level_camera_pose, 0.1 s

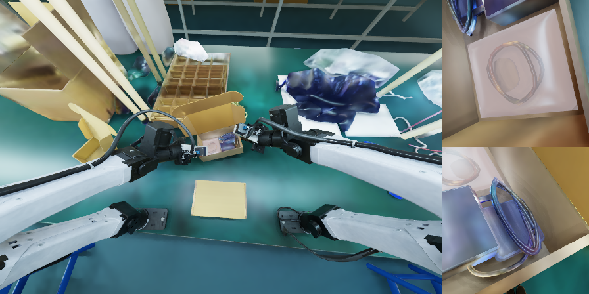R 89 464 238, -62 69 37, 25 -27 93, 0. L -108 491 201, 56 73 39, 5 44 -90, 0. Camera 554, -1 92 40, 100 1 0
R522616310438569537525473593000 L473623300556573539505544410000

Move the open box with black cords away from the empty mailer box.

R524613302427562528517477596000 L488615303568564535501547412000
